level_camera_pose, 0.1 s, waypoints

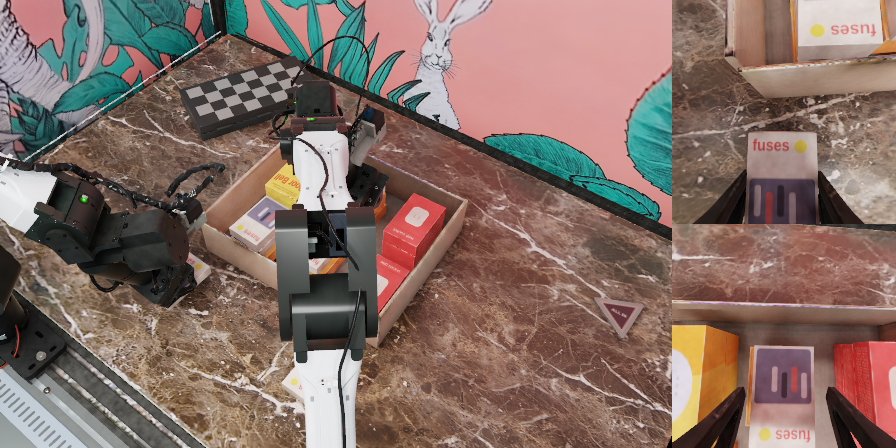R 29 736 692, 33 83 45, 83 -2 -56, 75. L -242 770 553, 27 86 43, 79 5 -61, 57. Camera 813, 0 76 65, 100 0 0
R507684423533583545583498444075 L440693388527586543579505439057

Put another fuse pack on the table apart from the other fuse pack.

R507686424532582547583499444075 L443697389531585543580501439050
